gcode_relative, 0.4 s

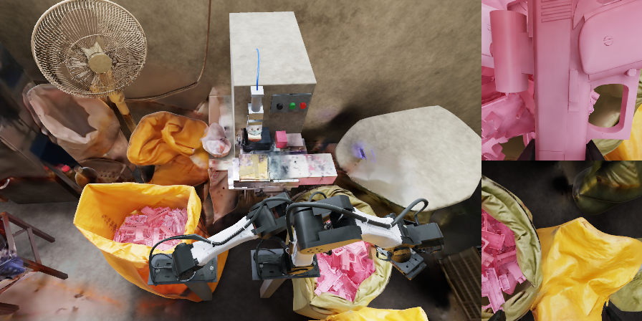R -27 -512 45, -19 -48 -86, -84 -38 40, 69. L 85 -374 -208, -46 -53 -71, -71 -25 65, 34. Camera -176 1 888, 55 -3 -84, -5 -100 1

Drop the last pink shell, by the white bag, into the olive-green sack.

T1 G91 G1 X0.0 Y0.0 Z0.0 A0.0 B0.0 C0.0 S69.4
T2 G91 G1 X-0.7 Y-0.9 Z0.7 A-0.3 B0.0 C-0.3 S80.0
